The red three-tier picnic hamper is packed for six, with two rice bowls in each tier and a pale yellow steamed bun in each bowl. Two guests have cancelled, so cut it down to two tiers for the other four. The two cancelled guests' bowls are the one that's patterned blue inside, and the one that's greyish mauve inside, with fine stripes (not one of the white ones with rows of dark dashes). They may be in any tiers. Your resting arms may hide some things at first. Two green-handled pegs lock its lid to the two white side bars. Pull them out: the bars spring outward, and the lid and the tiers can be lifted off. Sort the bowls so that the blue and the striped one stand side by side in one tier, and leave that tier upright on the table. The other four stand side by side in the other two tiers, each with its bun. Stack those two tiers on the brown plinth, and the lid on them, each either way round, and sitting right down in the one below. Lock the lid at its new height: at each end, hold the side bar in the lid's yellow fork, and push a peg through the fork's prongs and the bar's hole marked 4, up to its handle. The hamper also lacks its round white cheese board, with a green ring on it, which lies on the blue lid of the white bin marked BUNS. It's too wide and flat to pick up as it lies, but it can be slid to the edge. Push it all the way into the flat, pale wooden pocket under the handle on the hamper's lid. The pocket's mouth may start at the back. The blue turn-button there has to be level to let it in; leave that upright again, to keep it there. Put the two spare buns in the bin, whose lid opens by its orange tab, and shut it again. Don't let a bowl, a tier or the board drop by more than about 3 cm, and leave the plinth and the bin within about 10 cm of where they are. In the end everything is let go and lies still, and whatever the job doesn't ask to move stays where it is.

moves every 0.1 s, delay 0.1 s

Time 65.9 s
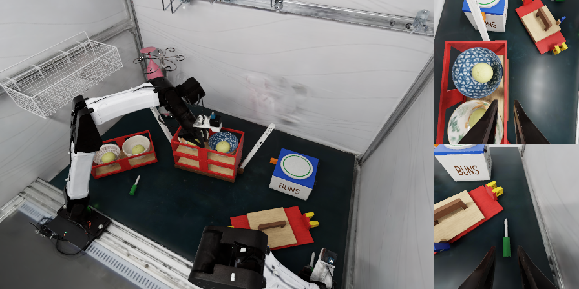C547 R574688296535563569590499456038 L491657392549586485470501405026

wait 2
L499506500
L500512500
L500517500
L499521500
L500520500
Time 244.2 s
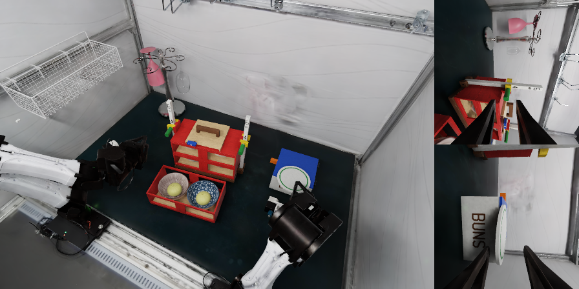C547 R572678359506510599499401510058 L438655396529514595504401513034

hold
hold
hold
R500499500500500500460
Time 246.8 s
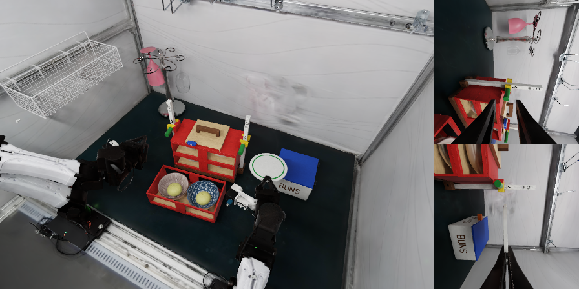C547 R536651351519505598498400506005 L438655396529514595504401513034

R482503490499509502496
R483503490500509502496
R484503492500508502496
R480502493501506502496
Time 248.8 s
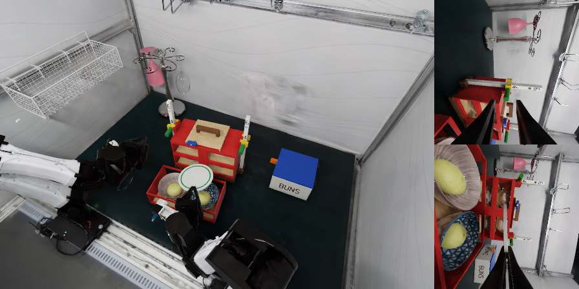C547 R481666352507508599489401509005 L438655396529514595504401513034

R496480515510504511496
R502481519509503509496
R506484520507503507496
R505486514506501506496
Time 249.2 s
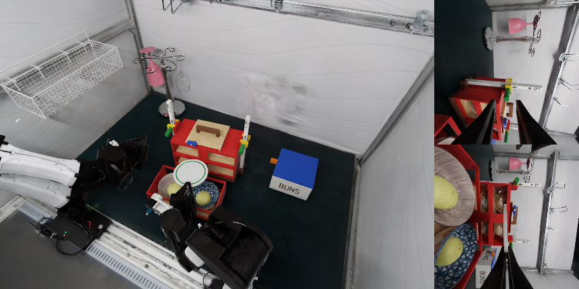C547 R481664357511504599494400505005 L438655396529514595504401513034

R502487512506499506496
R500488512505498505496
R500488513505499505496
R500487511505499505496
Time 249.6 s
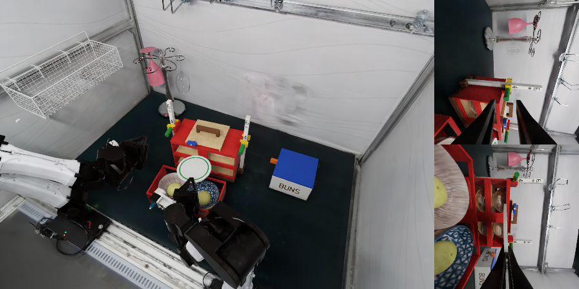C547 R482664360511503599495400504005 L438655396529514595504401513034

R499489510505499504496
R501490510504499504496
R501490511504499504496
R500489509505499504496
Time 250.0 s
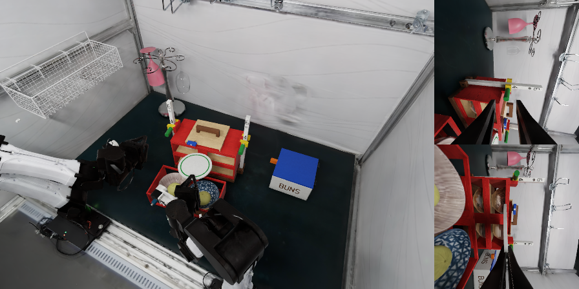C547 R483663363511503599495400504005 L438655396529514595504401513034

R499490506504499504496
R498491504504499503496
R499489503505499504496
R500489503505500504496
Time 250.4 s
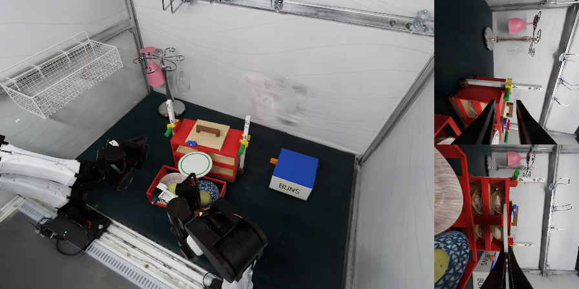C547 R483664364510504599495400504005 L438655396529514595504401513034

R500489503505500504496
R500489502504500503496
R499491501503500503496
R500495500
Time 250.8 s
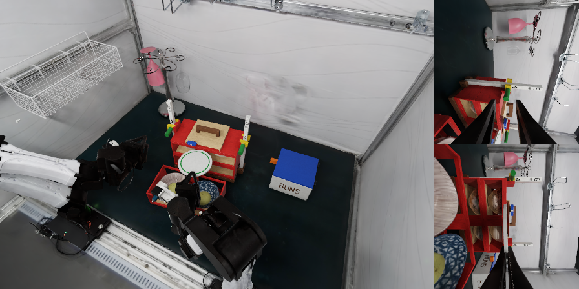C547 R483662365510501599498400501005 L438655396529514595504401513034

R500497500
R500498500
hold
hold
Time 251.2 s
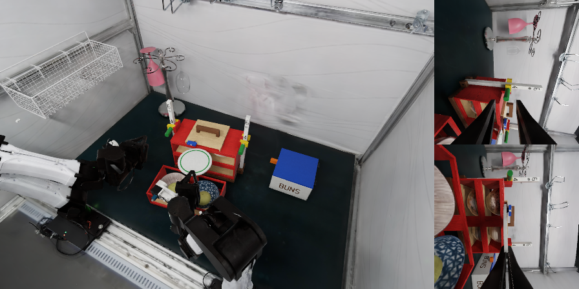C547 R482661365510500599499400500005 L438655396529514595504401513034

hold
R501499502
R502498505
R503499506
R503500507
R501502506
R500503505
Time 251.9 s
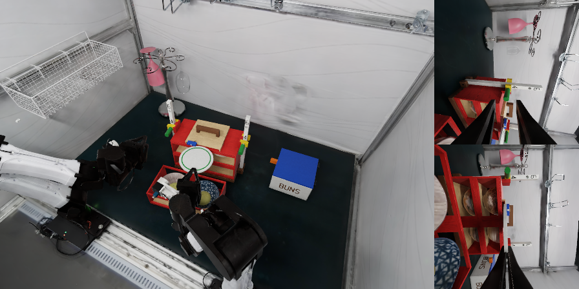C547 R484660367511499599499400499005 L438655396529514595504401513034

R499503503
R499504502
R499504502
R499504502
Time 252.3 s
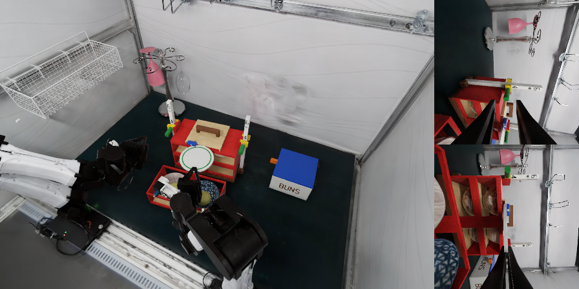C547 R484660367511499599499400499005 L438655396529514595504401513034

R499504501
R499503501
R499503501
R499503501
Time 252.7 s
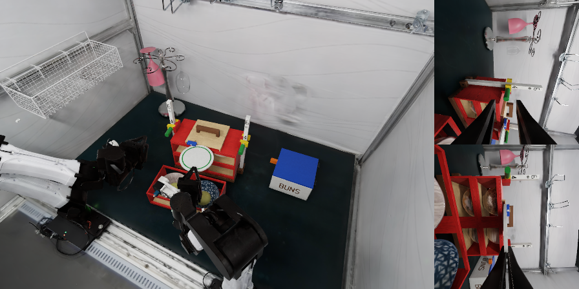C547 R484660368510499599499400499005 L438655396529514595504401513034

R500504500
R500503500
R501503499
R501502499
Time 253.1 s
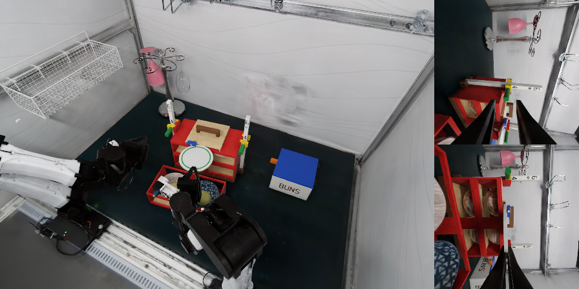C547 R483660368510500599499400500005 L438655396529514595504401513034

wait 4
R501503499499500499496
R501505499
R501506499498500498496
R501507499497500497496
R501508499497500497496
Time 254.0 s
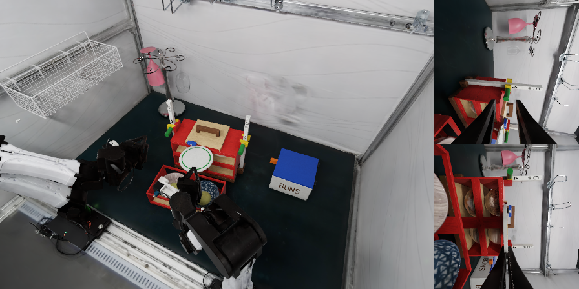C547 R483661368510501599498400501005 L438655396529514595504401513034

R501508499497500497496
R502506502498500498496
R503506504
R503506506499500499496
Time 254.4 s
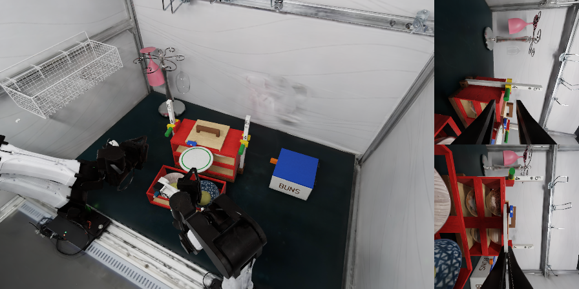C547 R484662368510501599498400502005 L438655396529514595504401513034

R503506507
R503505508500500499496
R503505509
R502505507
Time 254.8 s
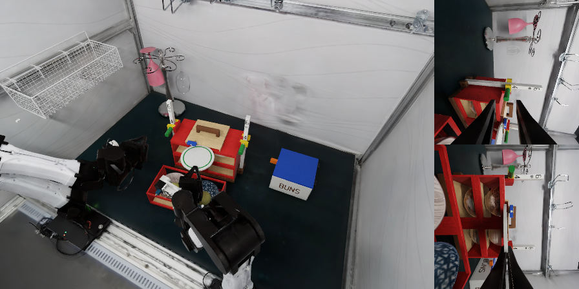C547 R485662370510500599499400500005 L438655396529514595504401513034

R501504507
R502504507
R502504508
R502504509
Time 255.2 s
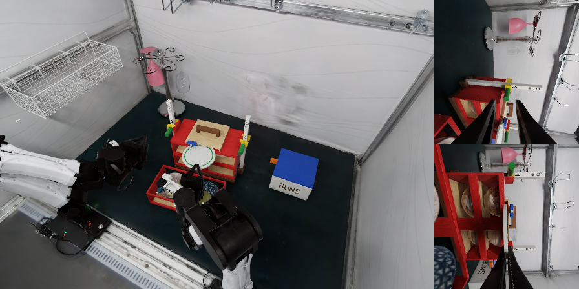C547 R486662372511500599499400500005 L438655396529514595504401513034

R501504510
R501504509
R501504509
R500504509
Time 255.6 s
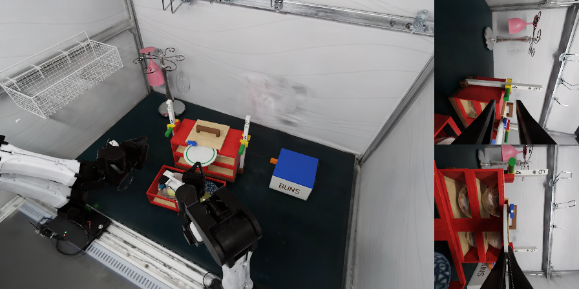C547 R487662375511500599499400500005 L438655396529514595504401513034

R500504509
R500504509
R501504509
R501504509
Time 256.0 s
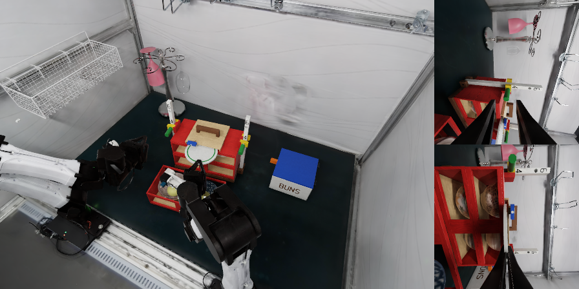C547 R488662377511500599499400500005 L438655396529514595504401513034

R500504509
R500504510
R500504509
R501504510
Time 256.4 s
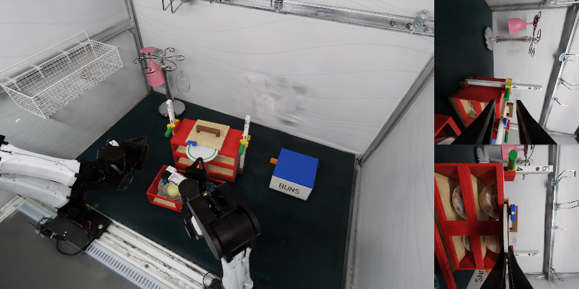C547 R488662380511500599499400500005 L438655396529514595504401513034

R501504510
R500504509
R501504509
R502504509
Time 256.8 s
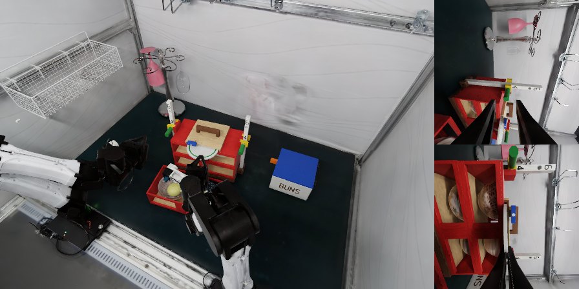C547 R489662382510500599499400500005 L438655396529514595504401513034

R502504509
R502504510
R502504510
R502504510
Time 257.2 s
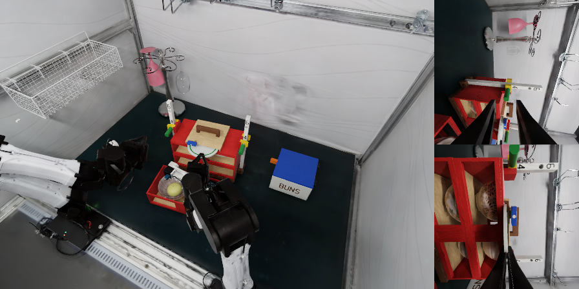C547 R490662385510500599499400500005 L438655396529514595504401513034

R502504509
R502504510
R502504509
R503504510
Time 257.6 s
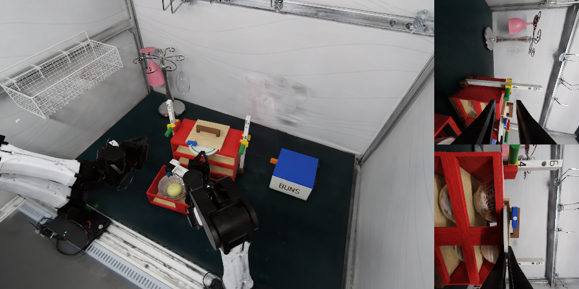C547 R490662388510500599499400500005 L438655396529514595504401513034

R503504510
R502504509
R501504506
R500504504
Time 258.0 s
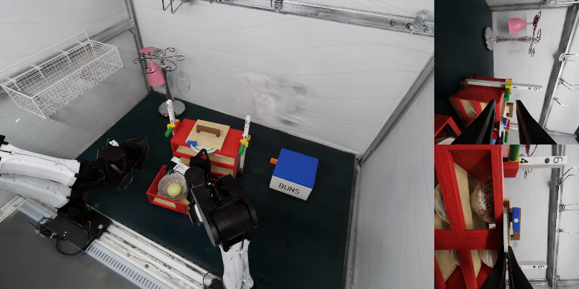C547 R491662390510500599499400500005 L438655396529514595504401513034

R500504503
R500504503
R500504502
R500504502
R500504502
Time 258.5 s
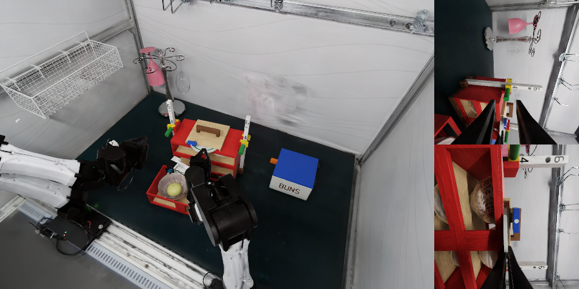C547 R491662390510500599499400501005 L438655396529514595504401513034

R500504501
R500504500
R500504500
R500504500
R500504500
R500504500
R500504499
R500504499
R500504499
R500504500
R500504499
R500504500
R500504500
R500504500
R500503500
R500503500
R500503499
R500503499
R500503500499500499530
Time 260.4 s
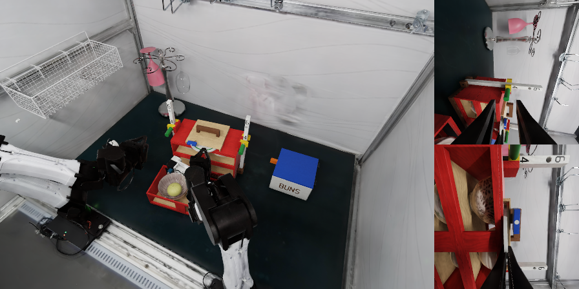C547 R491662390510500599499400500005 L438655396529514595504401513034

R500503500499500499530
R500500499501500501521
R501489499505500503500
R501489499505500504500
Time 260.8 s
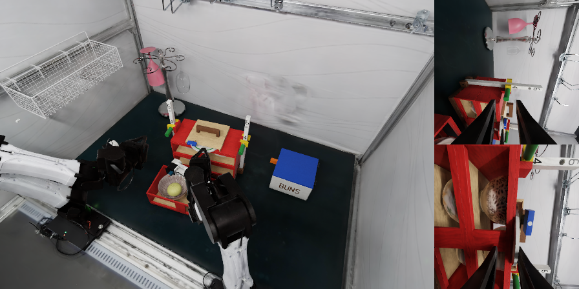C547 R491665390510504599495400505033 L438655396529514595504401513034

R500490499504500504500
R501490499504500503500
R501490499504500503500
R500490499504500503500
R500490500504500503500
R500491500503500503500
R500494500
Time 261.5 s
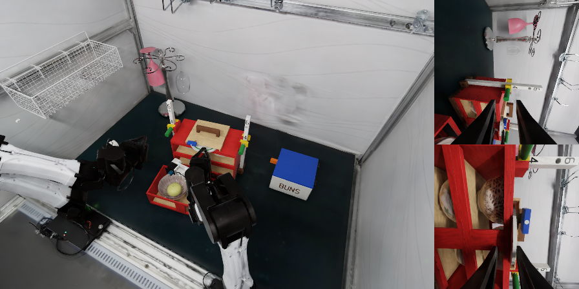C547 R491664390510502599497400503033 L438655396529514595504401513034

R496496489
R493496477
R491496468500501502500
R490494464501503503500
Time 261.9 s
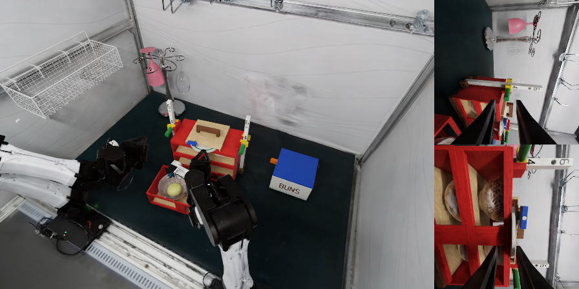C547 R490665385509503600497400503033 L438655396529514595504401513034

R499494473499507509500 L507499499498503505500
R509496481497511514500 L513497498497505509500
R521499489496514519500 L523494496496508515500
R527506491494515520500 L530492495495511519500
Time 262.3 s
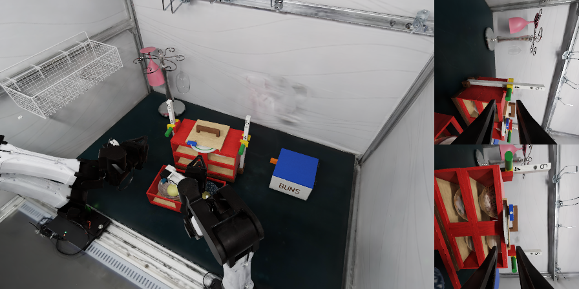C547 R490660378514502599511401501033 L440654397530517594510402514034

R532513492493515521500 L534496493493513524500
R537516491492515521500 L534500490492515527500
R544517490493516521491 L535502488491516527495
R545518489494516521491 L534504486491517528495
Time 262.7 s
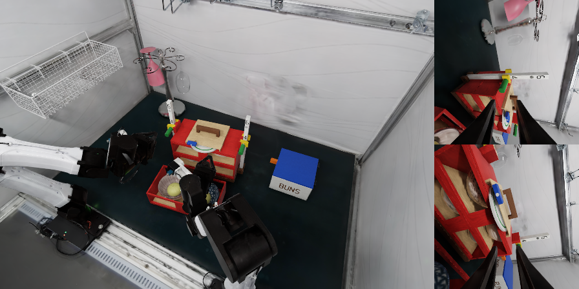C547 R499659376526509596534406500030 L450649396536529589531406518032

R544521487495516520489 L533505485491517528492
R543523485496516520494 L532505484491518528495
R541524483497516520491 L530506484491518527492
R540524482498517520494 L529506484491518527494
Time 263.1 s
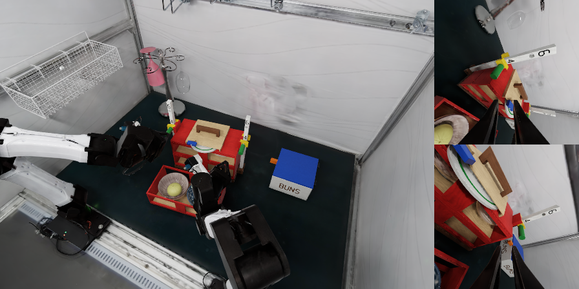C547 R515663372539518590555417492016 L462648393540546579557420518021

R538525483499517520492 L528507482492518527491
R537527483500517520494 L528507482492518527494
R535531485500516521494 L526508481492518527493
R533532487501515521500 L524509482492518527495
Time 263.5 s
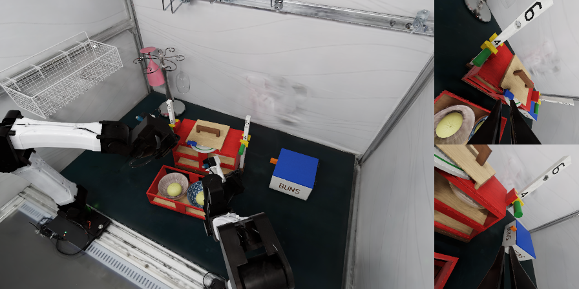C547 R525669368548524584568429481007 L471647390540559571574434514012

R528534492502514522500 L521511482492519527495
R524539497502512522500 L519513482493519527500
R523544504503511522496 L516515482493519527500
R523543510505511522500 L515516482493519526500
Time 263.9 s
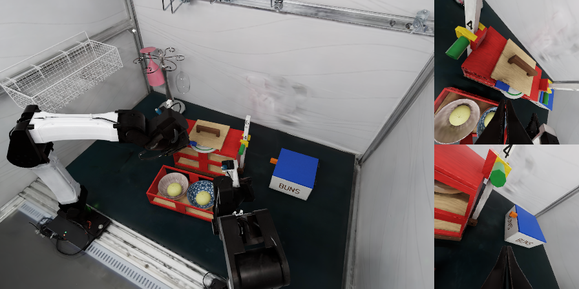C547 R535679367555532577577445468000 L480648387536571560588453504004

R515527510505508517500 L508514485494514520500
R513516520509507513500 L504514486495513518496
R515508532512507509500 L503513487495513518500
R519512537512508508500 L506512488496513517500
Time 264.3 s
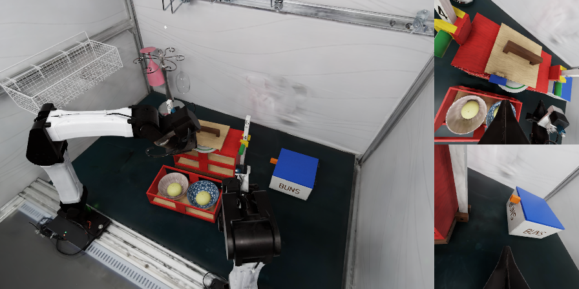C547 R542689372558537573581460456000 L483651385529580552595470493000

R515509525508506505500 L505510490497510513500
R512501523508505502500 L502512491497509513500
R510498524507505499500 L502511491496509513500
R512500525506505497500 L504510493496509512500
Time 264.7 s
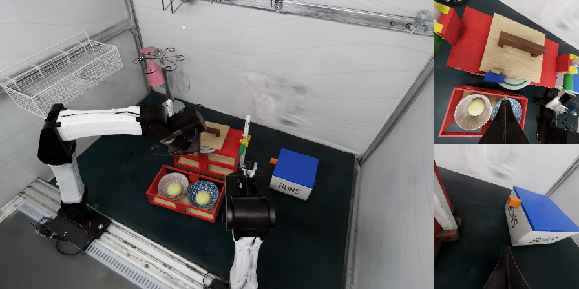C547 R546690379560533573580467449000 L485653384525584548597479486000

R513503520504506496500 L503510493497508511500
R513502514503506496500 L500510494497507510500
R510501510501505496500 L500508495498505508500
R509501509500504496500 L501508496497505509500
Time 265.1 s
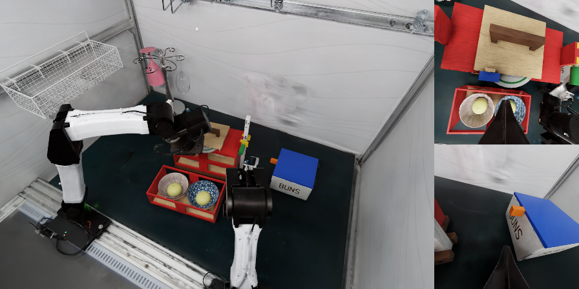C547 R548691384563530572577468445000 L485655383522586545597485481000

R509502508500504496500 L501509496497506510500
R509504508499504496500 L501511497497507511500
R509505508499504496500 L500512496497507512500
R507504505498503496500 L499510496497506510500
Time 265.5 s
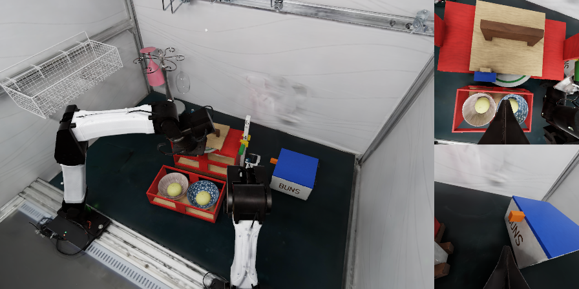C547 R550691386565527571576469443000 L487656382519589542597492475000

R505504503498503497500 L499509497497505509500
R504504501497502497500 L497509497497505509500
R504505501497502497500 L498507498498503507500
R503505501497502497500 L498507499498502505500
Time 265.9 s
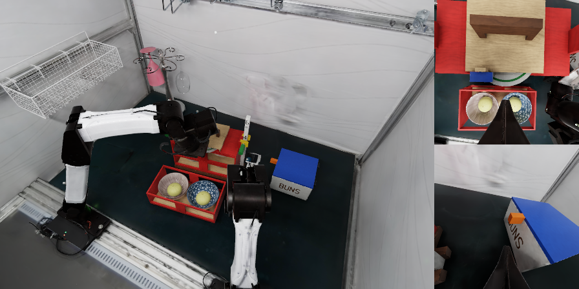C547 R551691387565526571575469442000 L487657381516590540596497471000

R503505501497502497500 L498506499498501504500
R503504501497502498500 L498505499499500503500
R502503500 L498505500499500503500
L499504500
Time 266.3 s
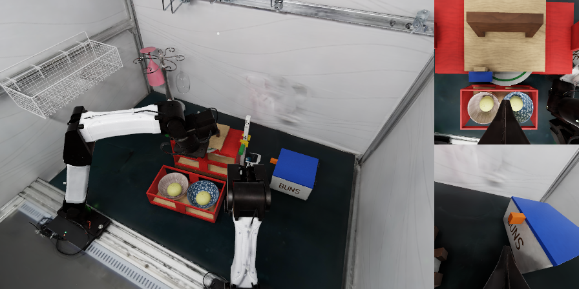C547 R551691387567525570574467441000 L486658381514591540595498470000

R500503499 L499504500
R500504499
R499503499
R499503500
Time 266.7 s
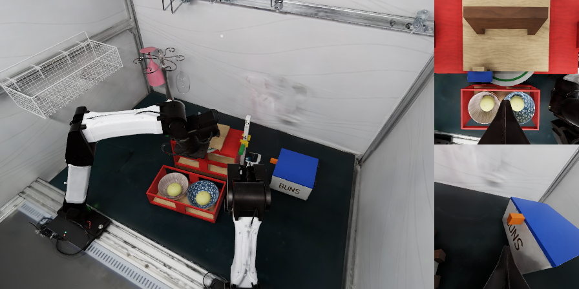C547 R552691387568526569573466441000 L486659381513591539595499470000

R499502500
hold
hold
hold
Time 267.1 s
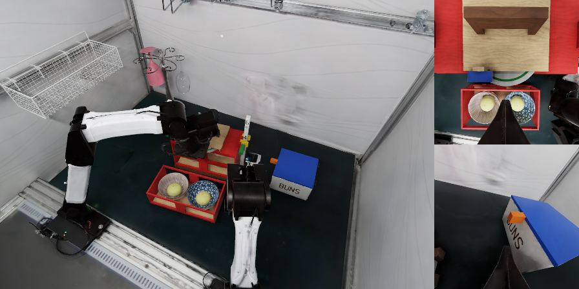C547 R552692387568526569573465441000 L486659381513591539595499470000

hold
R506499507 L501507502
R512499513 L501513504
R517500518 L502518507
R518501519 L504519508
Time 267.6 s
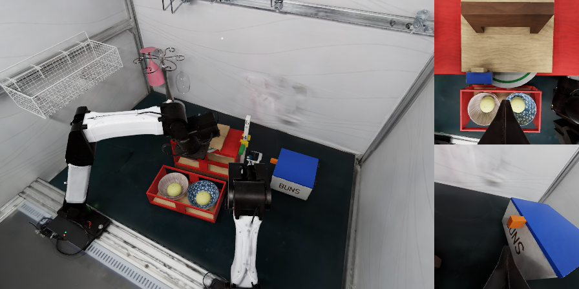C547 R555691390569525568572466439000 L486662382511591539596501470000

R514500517499497500500 L507512510
R510497515498496500500 L508507511
R503492510498496500500 L508505511
R499488506499497501500 L507504512
